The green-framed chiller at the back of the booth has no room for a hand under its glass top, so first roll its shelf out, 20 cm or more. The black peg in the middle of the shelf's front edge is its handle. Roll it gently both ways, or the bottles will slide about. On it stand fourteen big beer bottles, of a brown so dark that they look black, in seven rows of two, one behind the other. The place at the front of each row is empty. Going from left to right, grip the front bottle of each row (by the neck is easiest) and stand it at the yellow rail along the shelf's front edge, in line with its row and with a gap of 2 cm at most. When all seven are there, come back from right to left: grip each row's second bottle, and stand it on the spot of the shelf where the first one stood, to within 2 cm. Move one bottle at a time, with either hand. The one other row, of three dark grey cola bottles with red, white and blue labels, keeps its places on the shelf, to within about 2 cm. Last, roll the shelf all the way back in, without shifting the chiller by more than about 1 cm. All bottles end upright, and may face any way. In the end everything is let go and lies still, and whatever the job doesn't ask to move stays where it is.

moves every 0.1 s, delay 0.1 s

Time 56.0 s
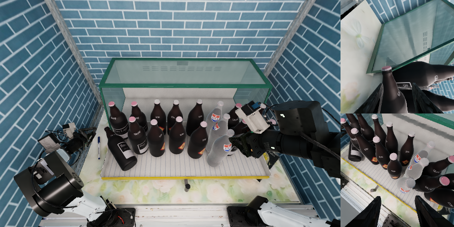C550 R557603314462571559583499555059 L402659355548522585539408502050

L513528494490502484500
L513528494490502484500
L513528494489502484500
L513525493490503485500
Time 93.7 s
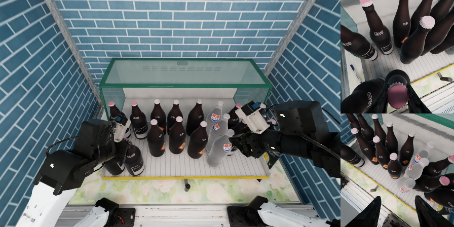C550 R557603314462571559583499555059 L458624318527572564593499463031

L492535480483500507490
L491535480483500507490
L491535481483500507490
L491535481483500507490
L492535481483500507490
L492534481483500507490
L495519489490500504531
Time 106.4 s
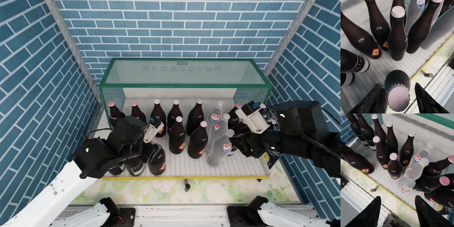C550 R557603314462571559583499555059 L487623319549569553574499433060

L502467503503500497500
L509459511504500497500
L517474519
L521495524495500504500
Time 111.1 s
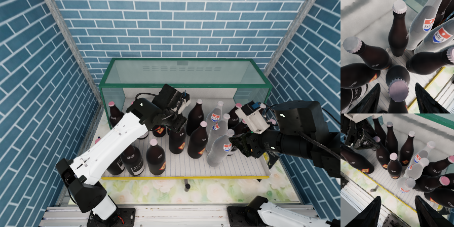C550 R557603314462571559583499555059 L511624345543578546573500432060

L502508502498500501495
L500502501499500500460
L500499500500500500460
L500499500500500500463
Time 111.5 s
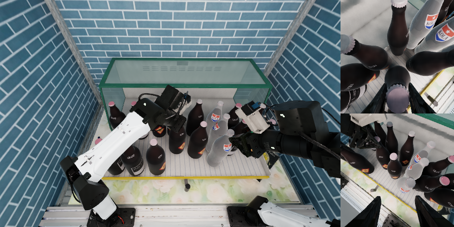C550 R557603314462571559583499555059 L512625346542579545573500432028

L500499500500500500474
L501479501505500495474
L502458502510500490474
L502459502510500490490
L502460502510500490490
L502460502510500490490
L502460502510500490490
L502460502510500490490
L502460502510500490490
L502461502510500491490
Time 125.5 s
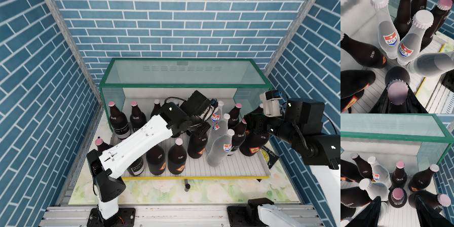C550 R583608338492555583600500510059 L536624338553575539559499420025

L507463505508500489490
L509463507509500488490
L511464509509500488490
L512460506509501488490
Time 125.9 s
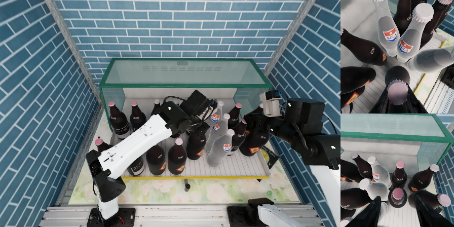C550 R583608338492555583600500510059 L535624337552577538559499419025

L513457503509501488490
L514462495508503489490
L514472488507504491490
L513484480505506493490
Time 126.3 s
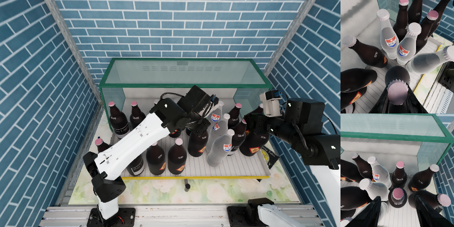C550 R583608338492555583600500510059 L535617335555573540558500419025

L510487477504506493490
L507486480504505493490
L505481484505504491490
L504476488506503489490
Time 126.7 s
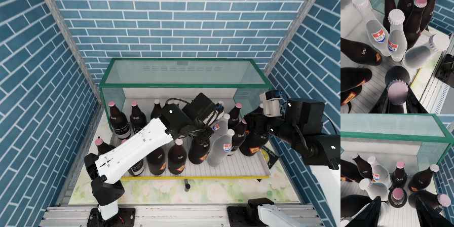C550 R583608338492555583600500510059 L538621327554578533553500415025

L504473491507503488490
L505473493507502488490
L507474496507502488490
L508477497507502488490
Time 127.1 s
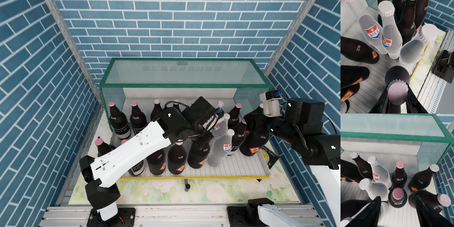C550 R583608338492555583600500510059 L536621324554578532551499414025

L508480496507502488490
L508482496507502489490
L508480498507502489490
L509477500507501488490
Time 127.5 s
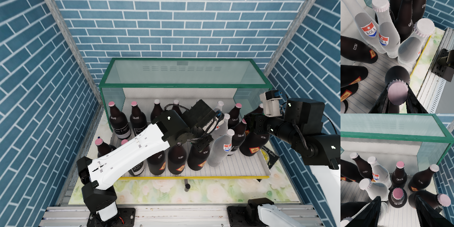C550 R583608338492555583600500510059 L536623322554578531550499413025

L508475503507501488490
L508474504507500487490
L508474503507500488490
L508474503507500488490
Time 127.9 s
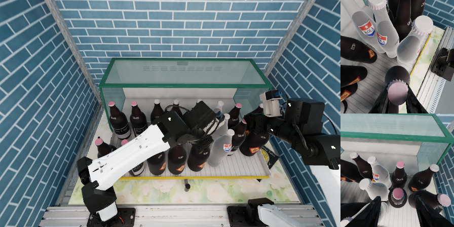C550 R583608338492555583600500510059 L536623321555577531550499413025

L508475504507500488490
L509478505506500489490
L511483506505500491490
L513488507504500493490
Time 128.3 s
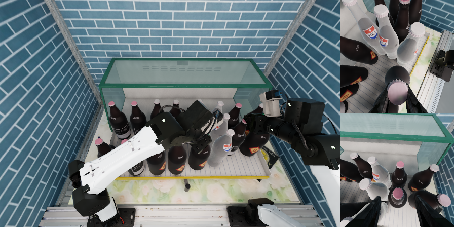C550 R583608338492555583600500510059 L535619320558574533550499413025

L514491508504500494490
L514491508504500494490
L514497502503501495490
L513503497502502497490
L513508496501503498490
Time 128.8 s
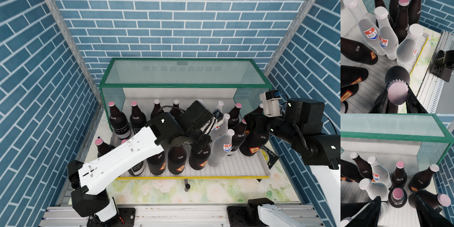C550 R583608338492555583600500510059 L535620320558575533549500413025

L511509496500502499490
L511507501500501499490
L511507505500501499490
L512509507500500500490
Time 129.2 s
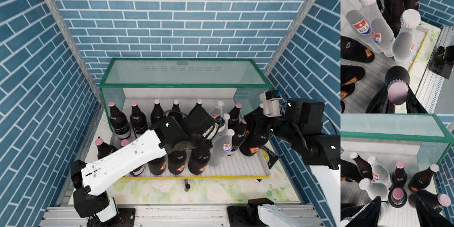C550 R583608338492555583600500510059 L536623317557577530547499412025

L512513508500500501490
L507521505498500504490
L501530503497500506490
L491540498494500511490
L482549493491500516490
L481550492491500517490
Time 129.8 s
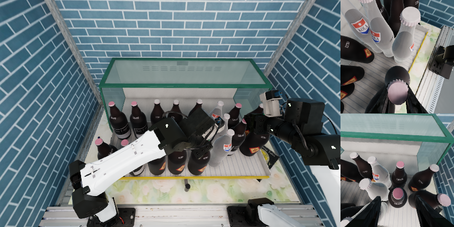C550 R583608338492555583600500510059 L536624317557576530547499412025

L483550492491500517490
L484550493490500518490
L484549494490500518490
L484550494490500518490
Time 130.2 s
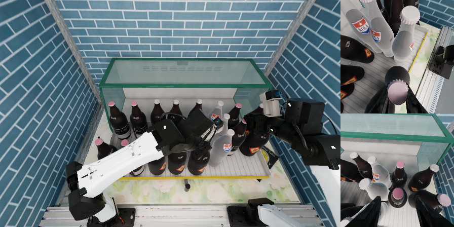C550 R583608338492555583600500510059 L535624317558576530547499412025

L485549493490500518490
L485549493490500518490
L485549493490500518490
L485548493490500518490
L488537495492500514536
L491527497494500510536
L494517498496500507529
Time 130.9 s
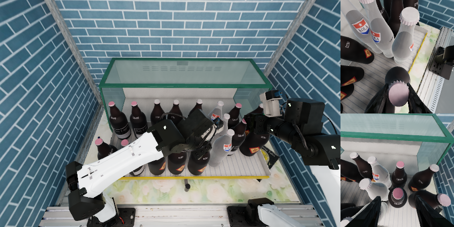C550 R583608338492555583600500510059 L536624317559575531547499412058

L495507499498500504500
L493499499499500503500
L491491497499499502500
L481478499500497500500
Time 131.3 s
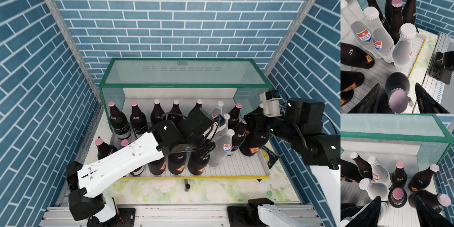C550 R583608338492555583600500510059 L539620318564569533547499412060

L471468502501495498500
L456478505499491502500
L448493507496488506500
L445509507493486510500
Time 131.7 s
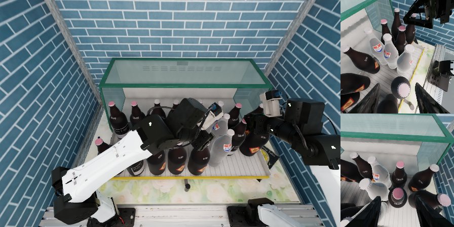C550 R583608338492555583600500510059 L532604322570558542552499415060

L444522507490485513500
L442530507489485515500
L441534506488485515500
L441533505487485515500
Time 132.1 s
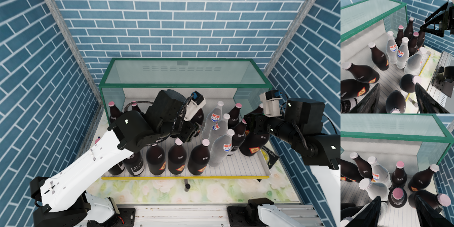C550 R583608338492555583600500510059 L518600327564556552564498423060

L441531504487485515500
L443531503487486514500
L442532502486486514500
L442532502485486514500
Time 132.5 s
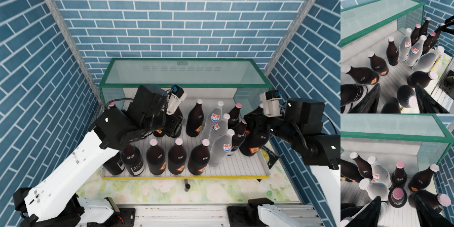C550 R583608338492555583600500510059 L506599332557557559573498432060

L444531501485486513500
L445531500485486513500
L445528499485487511500
L445526498485487511500
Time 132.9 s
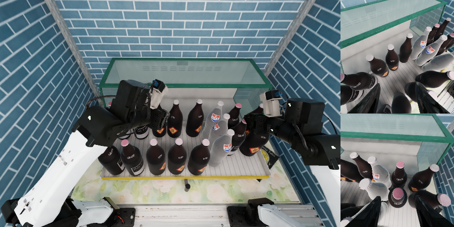C550 R583608338492555583600500510059 L489598338545559567584498446060

L450525496485489510500
L457524493485491509500
L464524490485493509500
L470524488485495508500
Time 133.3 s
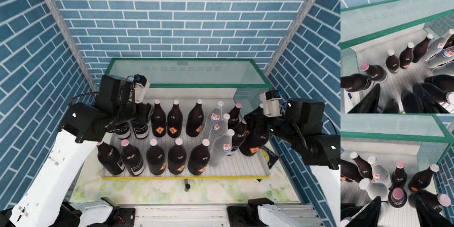C550 R583608338492555583600500510059 L475597342534560572591498459060

L476525487485497508500
L482526486485499507500
L484526485485499507500
L486526485485499507500
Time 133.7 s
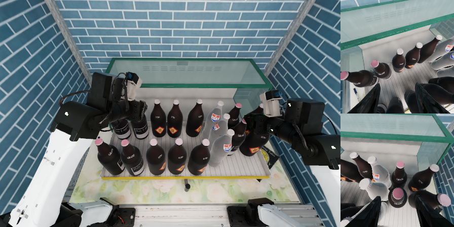C550 R583608338492555583600500510059 L471597343530561573593499463060

L485525486485499507500
L485526486485499506500
L485527487485499506500
L486528487485499506500
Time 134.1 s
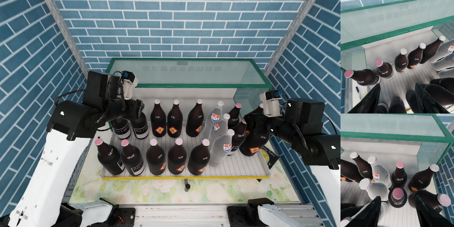C550 R583608338492555583600500510059 L468596344528560574594499465060

L489528486485500506500
L492528485485501506500
L494528484485501506500
L495528484484501506500
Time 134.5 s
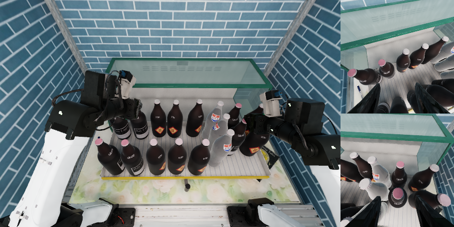C550 R583608338492555583600500510059 L466596345527560575594499466060

L495528484484501506500
L495528484485501506500
L495528486485501505500
L496527487486501505500
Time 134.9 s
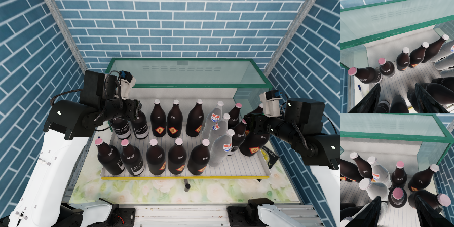C550 R583608338492555583600500510059 L466597343527563573594500466060

L496523489488500504500
L496516489491500503500
L497510490494500502500
L498506493496500501500
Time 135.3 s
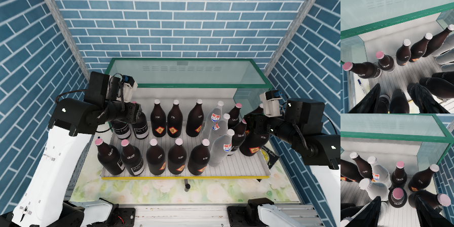C550 R583608338492555583600500510059 L465602342525570567594500466060

L498502496
hold
hold
L500498501
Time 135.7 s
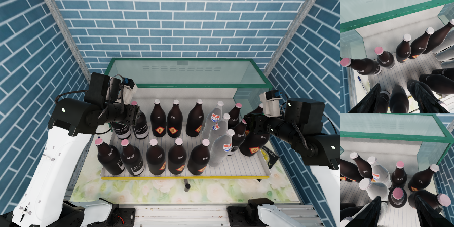C550 R583608338492555583600500510059 L465603340524572565594499466060

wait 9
R500507502498500499500
R500514504495500499500
R500526507491500499500
R500535510488501499500
R499541511487500498500
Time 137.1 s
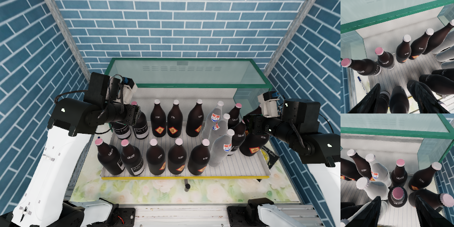C550 R583613339492560580600500510059 L465603341525571566594499466060

R499542511486500498500
R500536510488500498500
R500526508491501499500
R501514505495501499495
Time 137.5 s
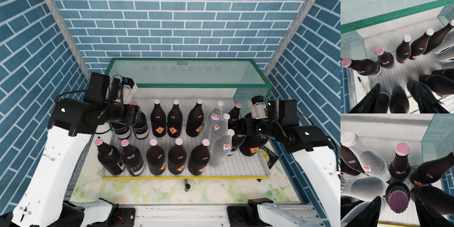C550 R583625343493571570600500510059 L465603341525571566594499466060

R501507503498501499495
R501501502500500499460
R501498501501500500460
R501498501501500500464
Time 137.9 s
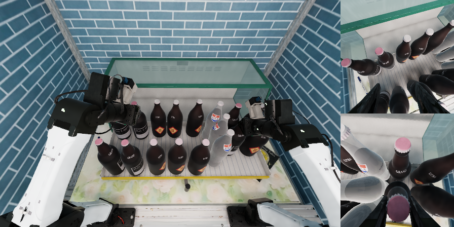C550 R583627343494572569600500509033 L465603341525571566594499466060

R500498501501500500467
R501487503505501500467
R503476504509501501467
R505466506513502501490
R506455507518502501490
R506455507517503501490
R505456507517502501490
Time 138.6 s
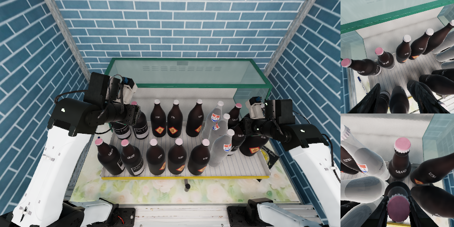C550 R583627343494572569600500509033 L465603341525571566594499466060

R505456507517502501490
R505456507517502501490
R505456507517502501490
R504456507517502501490
R504456507517502501490
R502457509517502501490
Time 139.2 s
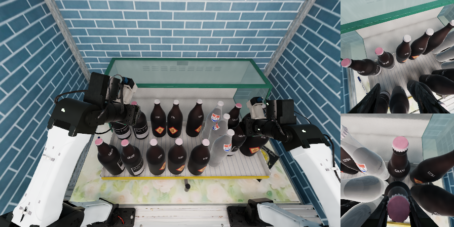C550 R584627342494573568600500508033 L465603341525571566594499466060

R501458512518501501490
R498458516519500501490
R496457517519499502490
R495456516518499502490
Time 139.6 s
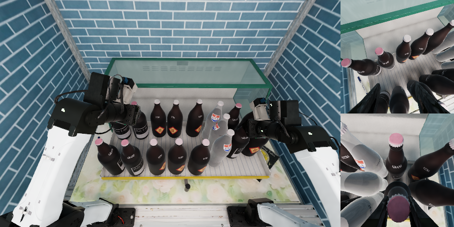C550 R586624339497572569600499506033 L465603341525571566594499466060

R495461508516498502490
R495468500513498502490
R495477491510497502490
R494483486508497501490
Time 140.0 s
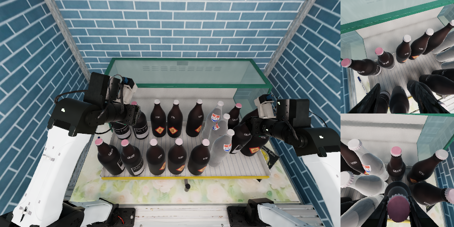C550 R586617336496568573600499506033 L465603341525571566594499466060

R493487485507496501490
R492489490508496501490
R492490497508496502490
R492493504508496502490
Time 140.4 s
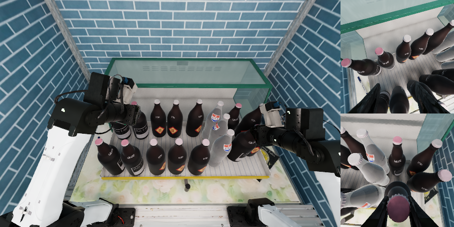C550 R586616325495569573600499508033 L465603341525571566594499466060

R492496510508497502490
R492497513507497501490
R491499515507496501490
R492500517506497501490
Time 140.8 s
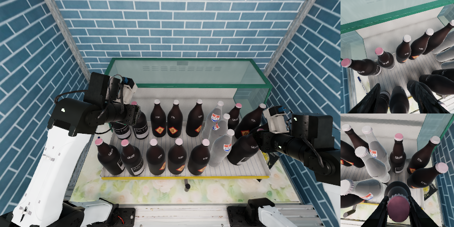C550 R585615321494568573600499509033 L465603341525571566594499466060

R493502517506497501490
R492503517506497502490
R492502519506497502490
R492501521506497502490
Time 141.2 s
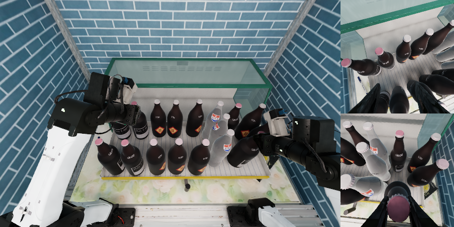C550 R585616319494568573600499509033 L465603341525571566594499466060

R492499524507497501490
R492498525507497501490
R492498525507497502490
R492497526507497502490
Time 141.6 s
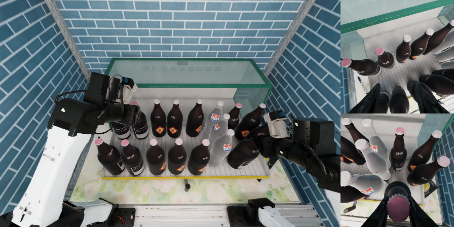C550 R585617318494569572600499509033 L465603341525571566594499466060

R493495525508498502490
R493489525510498502490
R494483524511498502490
R495479522512499502490
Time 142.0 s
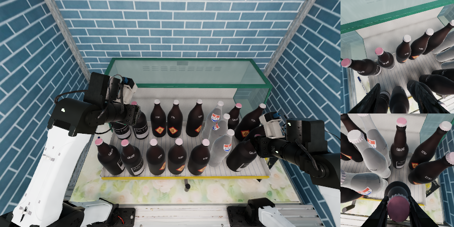C550 R584621320493572569599499510033 L465603341525571566594499466060

R496478520513499501490
R498478517513500501490
R499479516512500501490
R499480515512501501490
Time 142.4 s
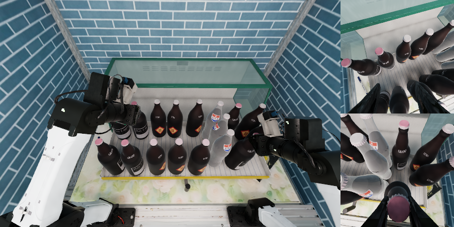C550 R584621321492571570599500511033 L465603341525571566594499466060

R499480515511500501490
R499480515511501501490
R500483508513501501490
R501486500515500502490
R501491499514500502490
R500495500511500502490
R499502514503500500490
